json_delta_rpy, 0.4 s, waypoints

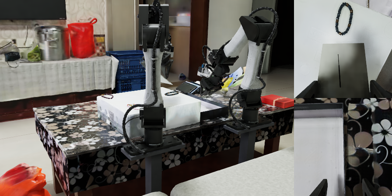R 333 -269 72, 57 3 -82, 5 -100 -1, 50. L 253 58 213, 18 -27 -94, -90 -42 -5, 72. Camera -813 697 447, 85 -46 -26, -48 -88 0

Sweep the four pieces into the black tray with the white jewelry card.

{"right": {"position": {"x": -23.2, "y": -47.4, "z": 87.6}, "rotation": {"roll": -0.1, "pitch": 0.4, "yaw": -0.2}}, "left": {"position": {"x": 49.3, "y": 119.0, "z": 5.6}, "rotation": {"roll": -9.8, "pitch": -8.4, "yaw": 16.2}, "grip": 0.58}}
